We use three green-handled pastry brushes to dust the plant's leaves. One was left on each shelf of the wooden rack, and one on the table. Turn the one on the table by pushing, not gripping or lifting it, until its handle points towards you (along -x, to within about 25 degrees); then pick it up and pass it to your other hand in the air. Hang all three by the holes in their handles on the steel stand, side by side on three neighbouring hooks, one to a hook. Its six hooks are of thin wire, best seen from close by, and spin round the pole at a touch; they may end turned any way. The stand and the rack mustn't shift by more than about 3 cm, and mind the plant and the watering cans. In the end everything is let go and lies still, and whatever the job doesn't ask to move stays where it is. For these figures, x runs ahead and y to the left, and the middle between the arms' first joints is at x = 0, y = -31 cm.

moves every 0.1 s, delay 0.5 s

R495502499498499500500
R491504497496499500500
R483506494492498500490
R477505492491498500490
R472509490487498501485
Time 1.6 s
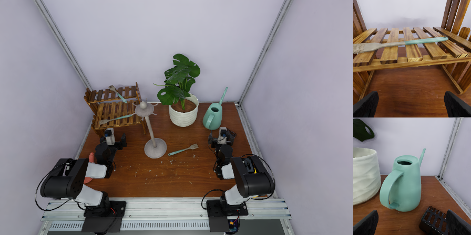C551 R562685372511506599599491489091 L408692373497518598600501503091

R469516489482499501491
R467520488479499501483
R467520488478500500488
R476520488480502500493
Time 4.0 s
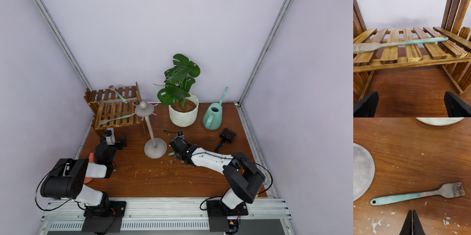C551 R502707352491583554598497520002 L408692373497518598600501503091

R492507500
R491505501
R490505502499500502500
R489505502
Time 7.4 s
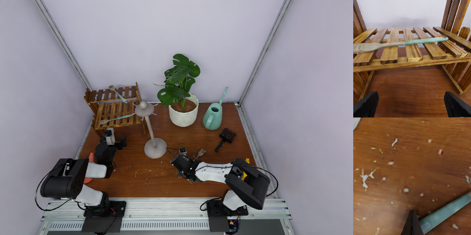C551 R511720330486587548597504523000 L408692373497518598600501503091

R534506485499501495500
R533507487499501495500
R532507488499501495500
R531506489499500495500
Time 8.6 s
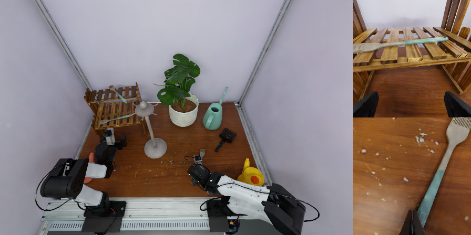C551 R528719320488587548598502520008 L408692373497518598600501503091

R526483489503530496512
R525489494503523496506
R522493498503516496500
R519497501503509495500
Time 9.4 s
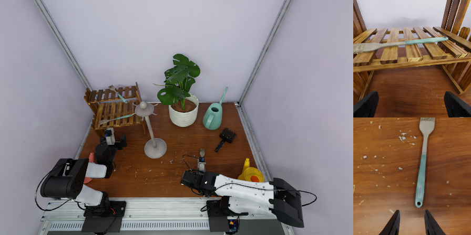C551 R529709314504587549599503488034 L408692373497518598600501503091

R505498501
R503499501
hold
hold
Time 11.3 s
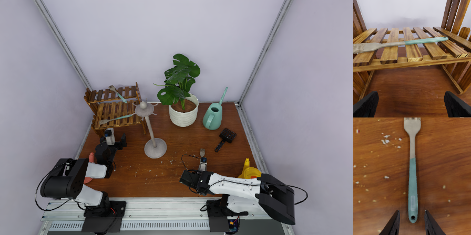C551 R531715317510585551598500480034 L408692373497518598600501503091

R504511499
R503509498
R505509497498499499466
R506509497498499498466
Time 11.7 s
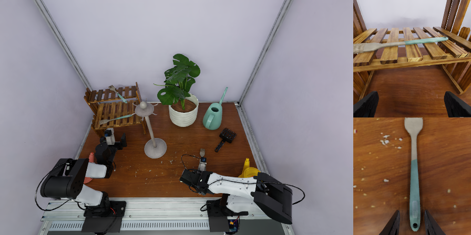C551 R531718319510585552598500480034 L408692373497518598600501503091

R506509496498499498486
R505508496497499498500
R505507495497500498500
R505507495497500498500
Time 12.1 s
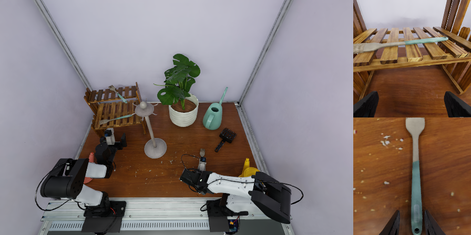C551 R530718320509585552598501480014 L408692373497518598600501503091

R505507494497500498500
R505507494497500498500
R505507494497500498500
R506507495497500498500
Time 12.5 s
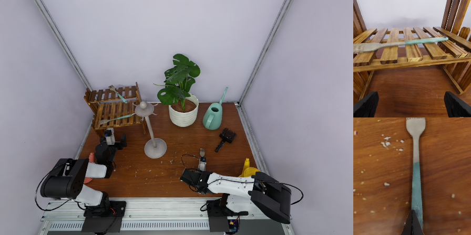C551 R530719320509584553598502481000 L408692373497518598600501503091

R506507495497500498500
R506507494497500498500
R505507494496500498500
R505507494496500498500
R505501494496500498514
R505494493496500498509
R504483490496500498518
R502473487497500499510
R497465487498500501518
R496464486499501502512
R500476488498502500507
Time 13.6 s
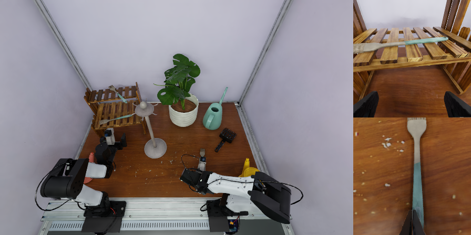C551 R532718320510584553598500481012 L408692373497518598600501503091

R503487492498502499500
R504494496
R500494498
R498494499
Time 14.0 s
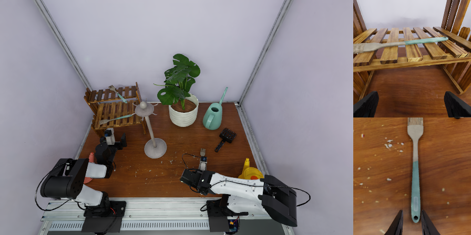C551 R530710317509585552598501483031 L408692373497518598600501503091

R497494499
R496494500
R496496500
R497498500
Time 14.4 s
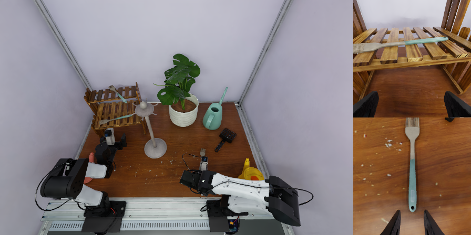C551 R532709315512585551598497482032 L408692373497518598600501503091

R498500499
hold
hold
hold
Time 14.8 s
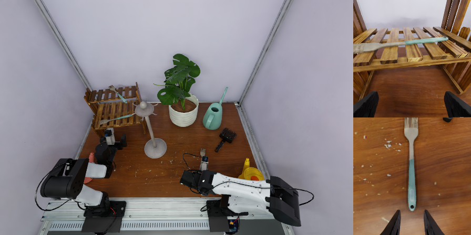C551 R532707315511585551598499481032 L408692373497518598600501503091

hold
R501506501
R501512503
R503521505
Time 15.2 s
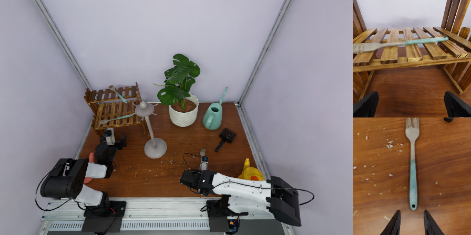C551 R531707315510585551598499481032 L408692373497518598600501503091

R505527505
R506528504
R503523505
R502519505
R502517505
R503515503
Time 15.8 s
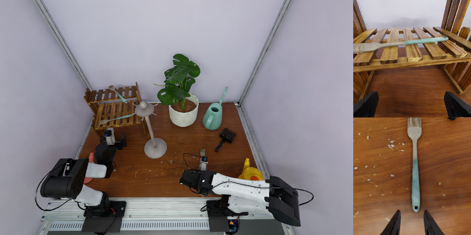C551 R531711316510586551598500480032 L408692373497518598600501503091

R504514503
R505514503
R505515503
R505514502500498498500
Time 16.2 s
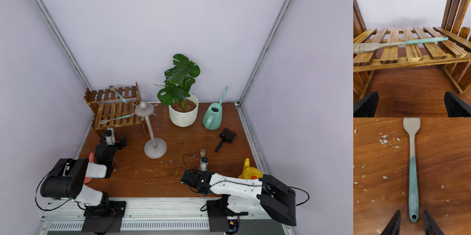C551 R532716317510586551598500480032 L408692373497518598600501503091

R505511501
R505508500
R505507499
R506507499
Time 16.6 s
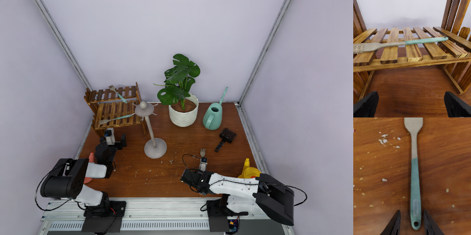C551 R532718319510585551598501480032 L408692373497518598600501503091

R507507498
R506506498
R504503499
R502501500
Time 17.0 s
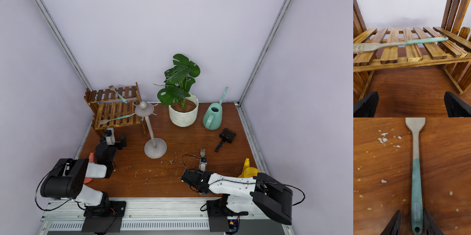C551 R531719319508585552598502481032 L408692373497518598600501503091

R502501500
R502501499
R502501499
R502501499499500499468
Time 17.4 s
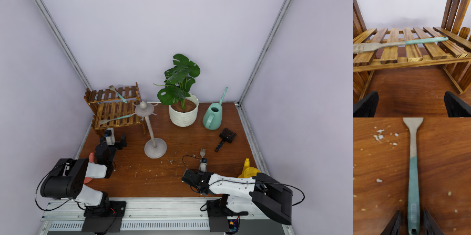C551 R532720319509585551598500482032 L408692373497518598600501503091

R502501499499500499468
R503501499499500499486
R502501499499500499486
R502501498499500499486
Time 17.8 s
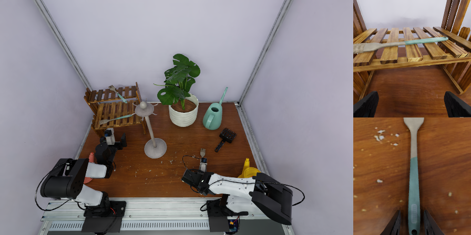C551 R532720319509585551598500482032 L408692373497518598600501503091

R502501498
R502501498
R502501498
R502501498
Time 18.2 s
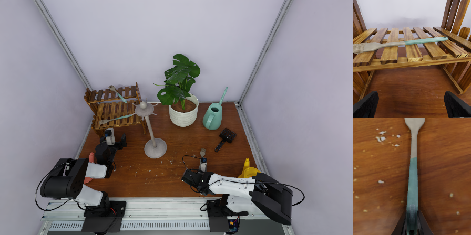C551 R532720319509585552598501482015 L408692373497518598600501503091

R502501498
R502501498
R502501499
R502501499
R502501499
R502501499
R502501499
R502501499
R502501499
R501494498 L508496497501503501500
R501488497 L516492495502505502500
R500476496 L528486490504509504492
R494466497 L535482485505512506492
R487463501502501505490 L530486486504511507500
R481459504501501510490 L530488485503511507494
R479458505498502513490 L532490483503511508494
R476455505496503516490 L537490480503513508500
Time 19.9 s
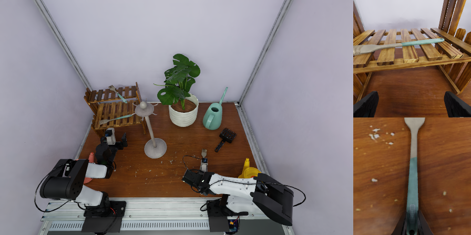C551 R536720317513586549598495482015 L412690373501516599600502498088

R473457506494503517490 L537489478504513509493
R472462505493502518490 L536490478503512509493
R472465505492501518490 L535492477503512509500
R471465505493500519490 L534493476503512509493
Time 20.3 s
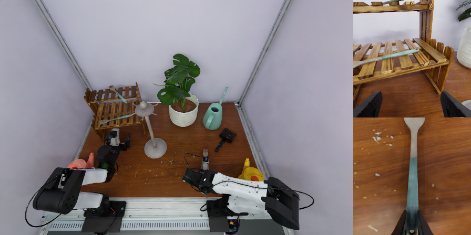C551 R534711315511588545598497482015 L423683368513509599599508486078

R469464506493500520490 L532495476503512510493
R468464506493499520490 L532496475503512510500
R468463507493500520490 L531496474503512510493
R467463507493500520490 L531496474503512510493
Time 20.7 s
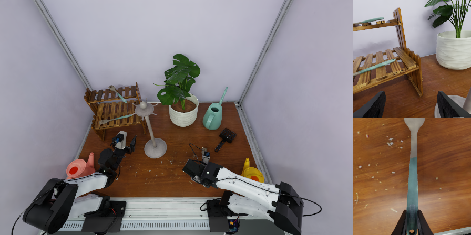C551 R530702315503594535597506476015 L437677361529503596594515471072

R467462507494500521490 L530495474503511509500
R468462507494500521490 L530494473504511509493
R468461507494500521490 L530491473505511509493
R468460508495500521490 L529487474506511509500
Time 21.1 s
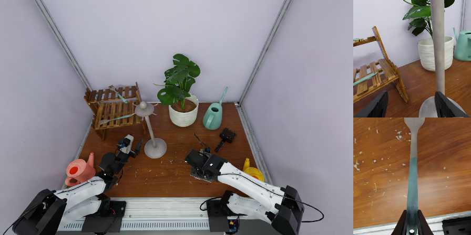C551 R525693315489597522594517470015 L450671352545499589587525456060

R468460508495499521490 L528484474506511508493
R469460508495500521490 L527482473507511508493
R469459508495500521490 L526483472506512508500
R469459508495500521490 L525483471506512508493
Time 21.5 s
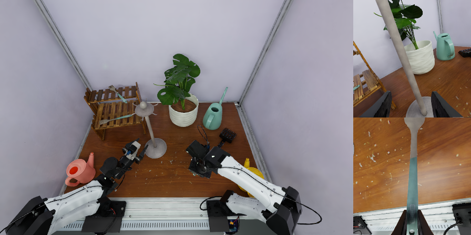C551 R520687315478597512590525464015 L460669343557499582578532446052

R469458508495500522490 L525483470507512508493
R470458508495501522490 L525483469507512507500
R468454508493502524490 L523483469507511507500
R465449507491502526490 L522482470507511507500
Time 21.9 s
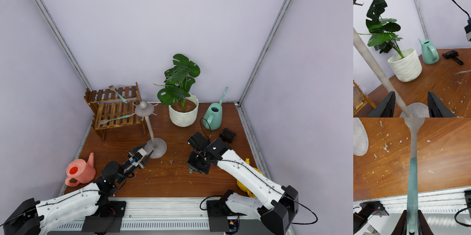C551 R514679315463593501584533457015 L471663332570497571566541437044

R463446508490503527490 L513485481505507505500
R463444506489503528490 L505491492504502503500
R471455505494502522490 L500497499502500502500
R474457505494501521490 L499498500
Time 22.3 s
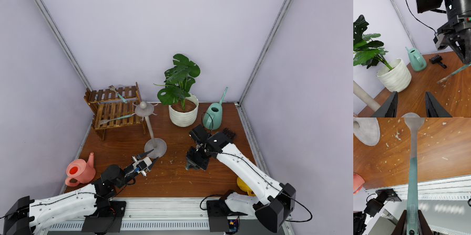C551 R510672315452587492578539451015 L478659322580497560554548431039

R475459505495501520490 L499497500
R475458507496502520490 L499497500
R479463507499501518490 L499496500
R480464508501501517490 L500496500
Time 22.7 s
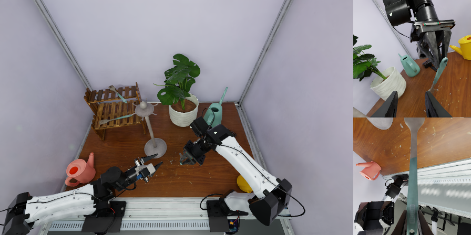C551 R502661316435573482566545440015 L482656317583498555548553430039

R481465509502501516490 L500496500
R481466510503500515490 L500496501
R483467510503500515490
R484469509504500514490
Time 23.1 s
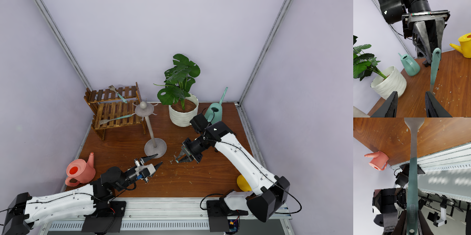C551 R498656315427564477560544433015 L482656317583499555547553430039

R484469509504500514490
R484469508505500514490
R485470508506500513490
R487473508507500512490
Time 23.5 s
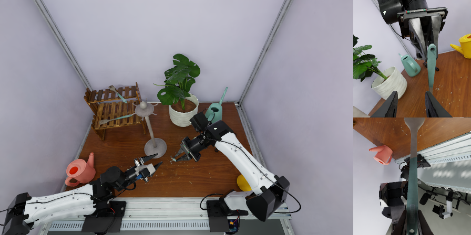C551 R496652316423559475556544430015 L482655317583498555547553430039

R489475508508499511490
R491476508508499510490
R491477507508498509490
R491478507508498509490
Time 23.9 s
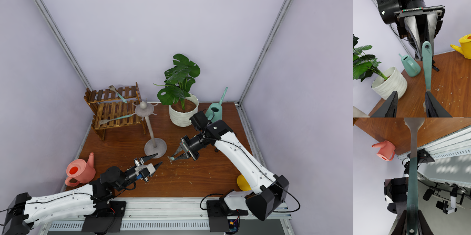C551 R494650316420554474552543426015 L482655317583498555548553430039

R492481506508499508490
R494488506506499506490
R497493504504500503490
R499495502503500502490
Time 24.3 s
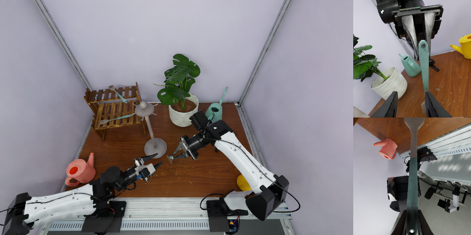C551 R493649316419552474551544426015 L482655317583498555548553430039

R500498501
hold
hold
hold
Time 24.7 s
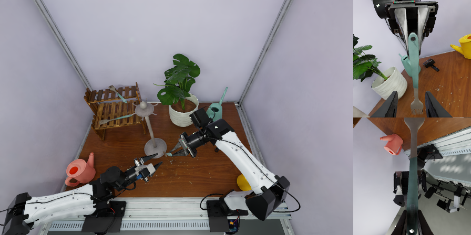C551 R492645318416548477549551429015 L482655317583498555548553430039

hold
L505501503499499500494
L509501507497500499494
L514500510497500498495
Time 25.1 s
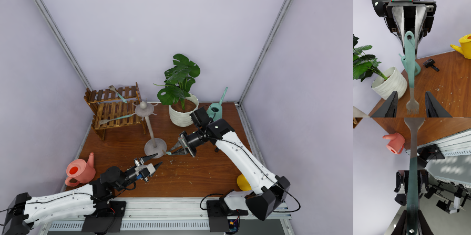C551 R491644319415548477548553430015 L482655317583498555548553430039

L515499511496500496500
L514495508497501495500
R500502499 L511491505498501494500
L508486503500502493500
L508488503500502493500
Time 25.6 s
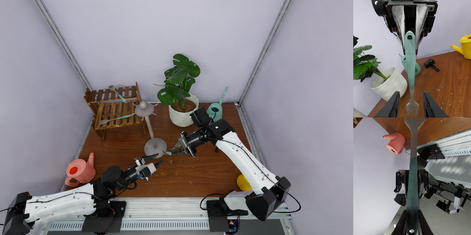C551 R491643318415548477548553430015 L484656319583500556548553430032

L509492503500502495500
R500502500 L510493503500502496500
R500502500 L509492503501502496500
L506492502501501495500
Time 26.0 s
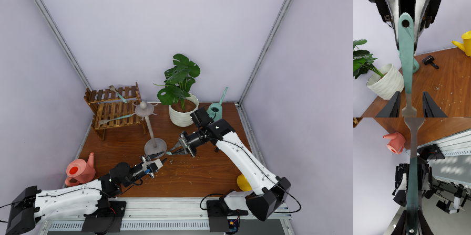C551 R491643318415548478548553430015 L488657322582502557548551428032

L504493500501501496500
L503493499500502496500
L502493498500502496500
L502494498500502497500
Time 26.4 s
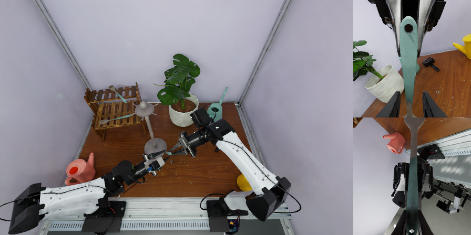C551 R491643318415548477548553430015 L490657324582502557548550428032

L502495498500501497500
L501496499
L501497499
hold
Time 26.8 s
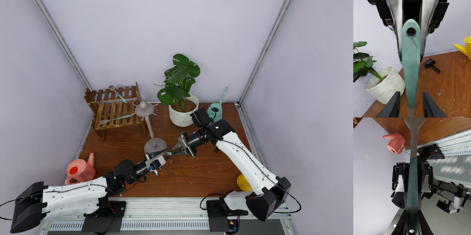C551 R491644318415548477548553430015 L491657324582501557549550428032

hold
hold
hold
hold
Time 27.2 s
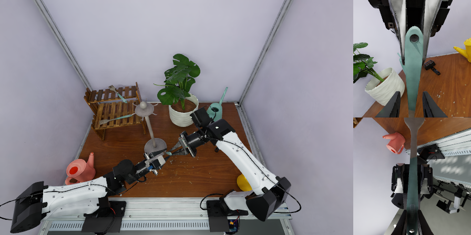C551 R491644318415548477548553430015 L491655324583499556550549428032

L500501500500501500469
L500501500500500500469
L500501500500500500488
L500500500500500500490
L500500501500500500490
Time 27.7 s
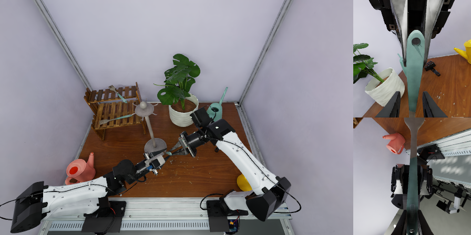C551 R491644318415548478548553430015 L491655324583498556550548428032

L500500500500500500490
hold
hold
hold
